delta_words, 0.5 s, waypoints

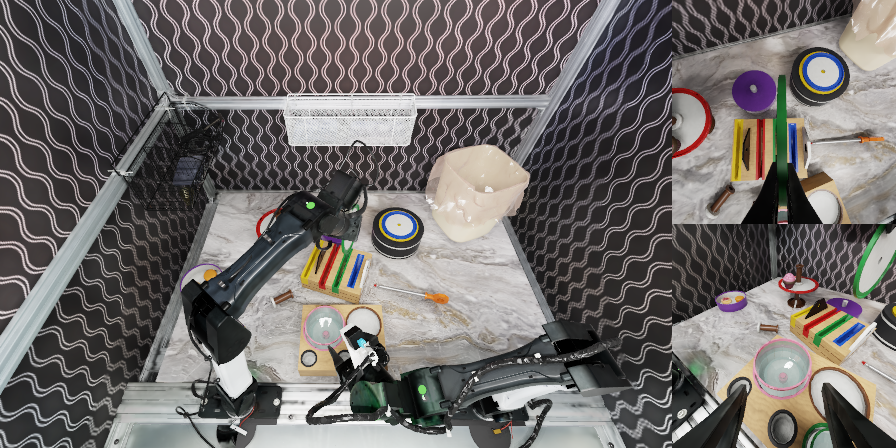R 12 701 226, -53 35 77, 82 0 57, 66. L 19 602 483, 24 81 54, 94 -6 -33, 6. Camera 870, -1 77 63, 100 1 0

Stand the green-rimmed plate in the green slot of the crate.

R right 0 open 1 L left 17 down 18 near 28 tipnear 5 ccw 1 tipleft 5 close 6
